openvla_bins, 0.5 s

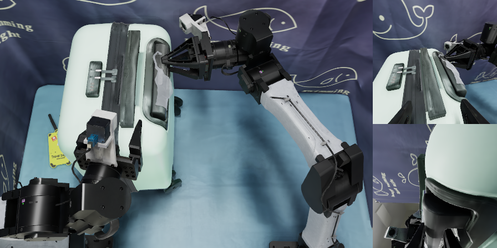R -40 -129 779, -98 16 -8, -1 37 93, 24. L -116 0 668, 20 -81 54, 98 19 -7, 60. Camera 1061, 0 -40 -92

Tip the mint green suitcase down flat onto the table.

128 128 128 128 127 129 0 128 128 128 128 128 128 160
